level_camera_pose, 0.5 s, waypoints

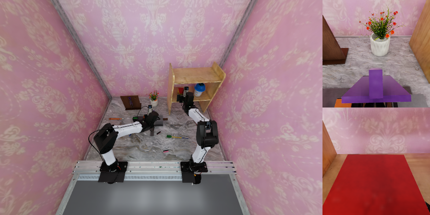R 208 649 665, -5 28 96, 100 -1 5, 92. L -90 733 518, -5 42 91, 100 1 4, 4. Camera 898, 0 79 62, 100 0 0
R552662416495528596600499505092 L477683379495542591600501504004

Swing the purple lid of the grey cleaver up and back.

R551663416495528596600500505092 L477679390498541591600500502003
